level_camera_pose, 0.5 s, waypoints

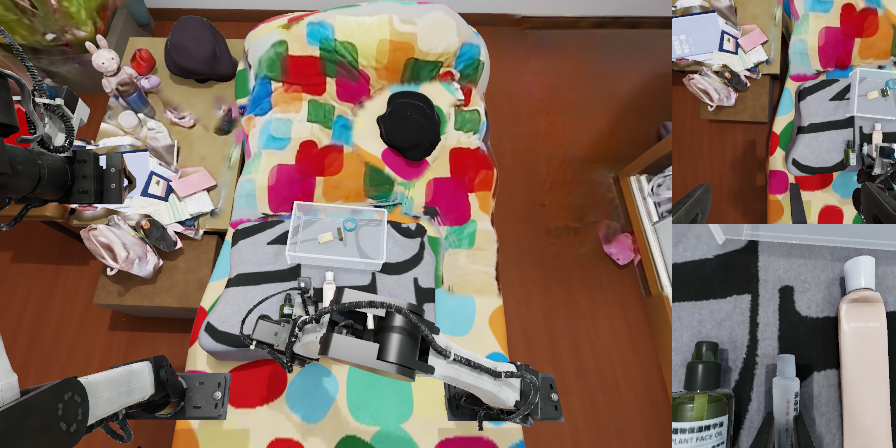R -66 934 224, 0 82 57, 100 0 0, 11. L -349 471 306, 0 88 48, 100 -1 0, 94. Camera 964, 1 89 45, 100 -1 0
R483734306500582557600500500011 L413618326500588548600499500094

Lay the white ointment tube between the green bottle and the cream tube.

R484736307502579561600500497007 L413618326501588548600499500094
